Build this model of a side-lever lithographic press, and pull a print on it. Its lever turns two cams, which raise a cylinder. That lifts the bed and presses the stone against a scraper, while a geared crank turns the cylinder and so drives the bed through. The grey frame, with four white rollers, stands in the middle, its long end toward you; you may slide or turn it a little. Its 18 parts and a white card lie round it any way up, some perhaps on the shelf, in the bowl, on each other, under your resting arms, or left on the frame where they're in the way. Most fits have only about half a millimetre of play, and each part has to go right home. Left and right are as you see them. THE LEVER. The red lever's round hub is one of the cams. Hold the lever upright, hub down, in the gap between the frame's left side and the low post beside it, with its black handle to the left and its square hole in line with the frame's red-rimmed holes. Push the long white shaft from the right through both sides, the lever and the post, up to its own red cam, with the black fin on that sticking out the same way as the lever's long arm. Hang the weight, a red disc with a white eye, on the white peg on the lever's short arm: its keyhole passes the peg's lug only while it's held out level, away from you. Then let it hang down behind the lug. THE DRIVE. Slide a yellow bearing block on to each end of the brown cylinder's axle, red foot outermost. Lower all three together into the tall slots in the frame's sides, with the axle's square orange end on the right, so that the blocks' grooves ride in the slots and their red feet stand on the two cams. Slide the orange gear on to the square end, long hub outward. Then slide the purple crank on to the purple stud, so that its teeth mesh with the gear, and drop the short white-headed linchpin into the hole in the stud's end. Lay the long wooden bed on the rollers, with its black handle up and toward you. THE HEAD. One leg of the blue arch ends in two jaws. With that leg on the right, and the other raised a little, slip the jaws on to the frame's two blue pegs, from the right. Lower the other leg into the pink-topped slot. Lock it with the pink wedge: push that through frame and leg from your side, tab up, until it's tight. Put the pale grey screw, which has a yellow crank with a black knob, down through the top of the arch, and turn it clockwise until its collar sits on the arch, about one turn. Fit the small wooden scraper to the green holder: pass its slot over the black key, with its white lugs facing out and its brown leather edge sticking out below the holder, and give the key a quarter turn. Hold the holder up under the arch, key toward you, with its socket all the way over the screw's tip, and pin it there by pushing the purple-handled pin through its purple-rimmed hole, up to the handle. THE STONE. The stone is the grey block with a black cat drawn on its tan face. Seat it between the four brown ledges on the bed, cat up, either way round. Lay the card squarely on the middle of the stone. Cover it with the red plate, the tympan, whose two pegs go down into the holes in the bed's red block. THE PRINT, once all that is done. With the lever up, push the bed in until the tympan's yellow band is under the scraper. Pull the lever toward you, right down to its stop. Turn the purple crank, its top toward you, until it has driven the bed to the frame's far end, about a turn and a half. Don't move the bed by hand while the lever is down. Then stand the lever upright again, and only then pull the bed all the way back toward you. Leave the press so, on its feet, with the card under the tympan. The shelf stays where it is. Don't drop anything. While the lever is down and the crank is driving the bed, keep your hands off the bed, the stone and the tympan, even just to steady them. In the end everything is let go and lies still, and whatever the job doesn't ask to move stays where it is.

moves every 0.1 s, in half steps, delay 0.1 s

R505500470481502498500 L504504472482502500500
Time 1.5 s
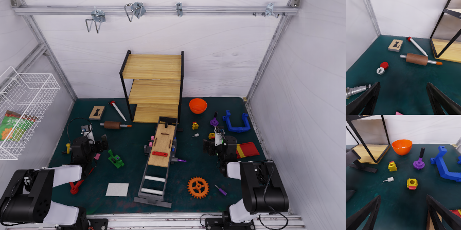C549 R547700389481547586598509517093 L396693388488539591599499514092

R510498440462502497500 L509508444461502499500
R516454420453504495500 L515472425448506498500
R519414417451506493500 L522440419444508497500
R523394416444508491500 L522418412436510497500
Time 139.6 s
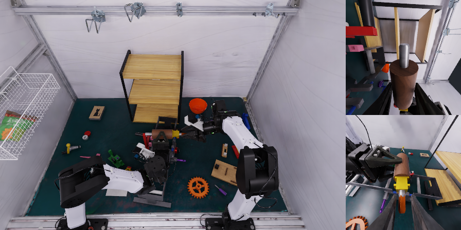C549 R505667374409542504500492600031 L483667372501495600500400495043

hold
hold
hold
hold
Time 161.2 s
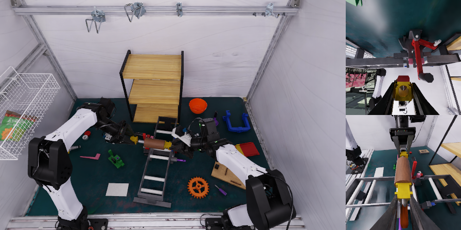C549 R492673362410541516518501598025 L451678371571570492517494598033

L504488489
L502488489
L499488488
L499488488
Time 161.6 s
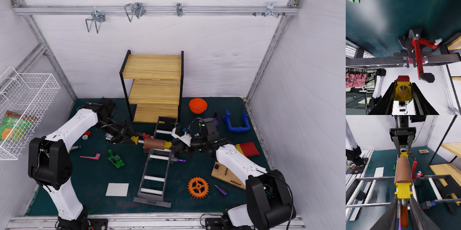C549 R492673362410541516518501598025 L451678370571570493517493598033

L500488490
L501492496
hold
hold
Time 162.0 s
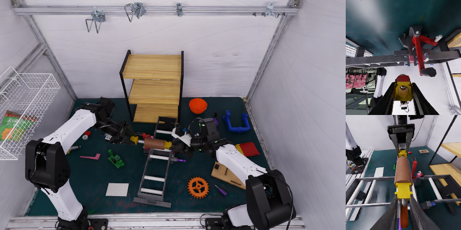C549 R492673362410541516518501598025 L451676369572569494517491598033

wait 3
L508502500
L516500500
L524500498498498499490
L526500498
L526500498498500499490
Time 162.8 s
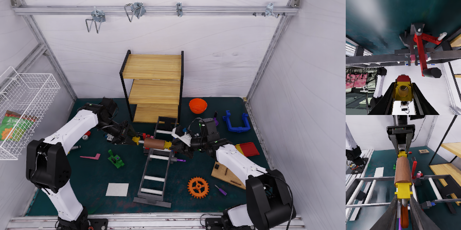C549 R492674362410541516518501598025 L454677368572569493517493598033

L526498498
L516498500
L509498502
L503498503
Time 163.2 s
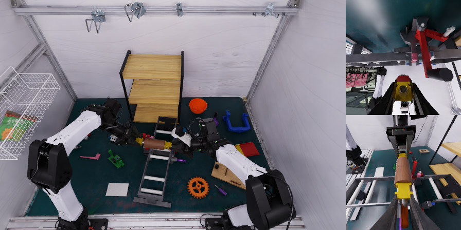C549 R492674362410541516518501598025 L458677368572569492518493598033

hold
hold
hold
hold
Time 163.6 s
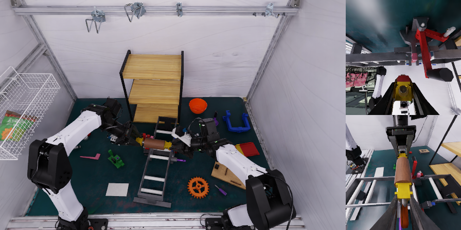C549 R492674362410541516518501598025 L458677368572569492517493598035

hold
hold
L500500502500500500532
R500500500 L500500500500500500532
L500500500500500500527
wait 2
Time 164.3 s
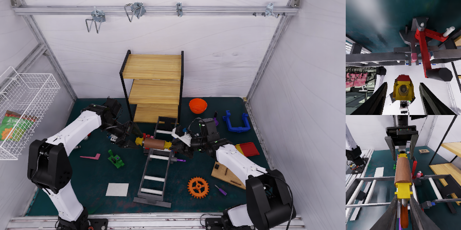C549 R492674362410541516518501598025 L458677368572569492517493598064

hold
L485488495498500500500
L470478493496502501500
R501502496 L462470497
R500504490502496500490 L460468503500500500500
R519500495508490498490 L473482500
